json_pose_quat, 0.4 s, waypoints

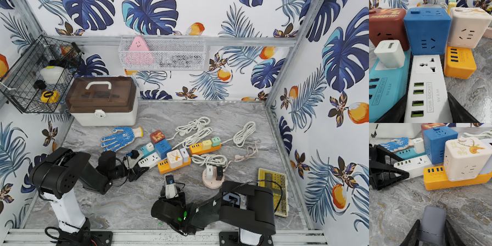R 195 0 48, 83 28 -48, 28 -96 -7, 34. L 314 117 23, 49 -77 -41, -84 -54 2, 49. Camera -119 -61 878, 63 -1 -78, 0 -100 1
{"right": {"position": [0.195, 0.000, 0.048], "rotation": [0.102, -0.853, -0.103, -0.502], "gripper": 0.034}, "left": {"position": [0.314, 0.117, 0.023], "rotation": [0.268, 0.739, -0.396, 0.474], "gripper": 0.049}}

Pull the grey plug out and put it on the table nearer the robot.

{"right": {"position": [0.193, -0.002, 0.026], "rotation": [0.101, -0.853, -0.093, -0.504], "gripper": 0.000}, "left": {"position": [0.310, 0.119, 0.015], "rotation": [0.267, 0.751, -0.392, 0.459], "gripper": 0.006}}
